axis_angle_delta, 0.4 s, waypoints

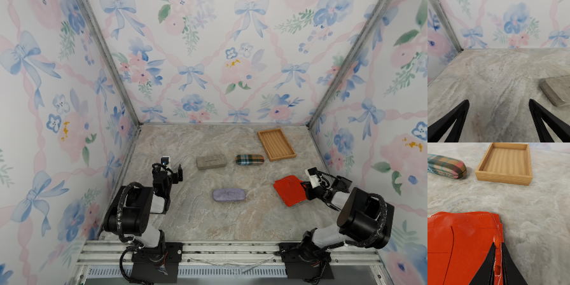R 299 -386 21, 72 28 -63, 37 -93 0, 9. L 367 298 71, 95 3 -31, 2 -100 -2, 93. Camera -126 88 875, 63 -1 -77, 0 -100 2

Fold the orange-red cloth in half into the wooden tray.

right position: -0.5 0.3 0.9; rotation: -0.16 0.76 -0.63 1.7; gripper: 0.1
